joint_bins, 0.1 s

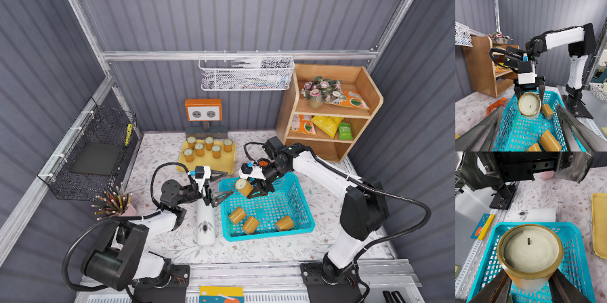R joints 29 102 83 -60 -49 -61, 252 -16 179, -26 73 -63, 97 18 -18, 48. L joints -20 79 22 71 58 -17, 245 63 252, 20 -97 13, -98 -19 9, 78. Camera -123 60 873, 63 0 -77, -2 -100 -1

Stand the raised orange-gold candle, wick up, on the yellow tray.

128 128 128 128 128 128 10 128 128 128 128 128 128 221
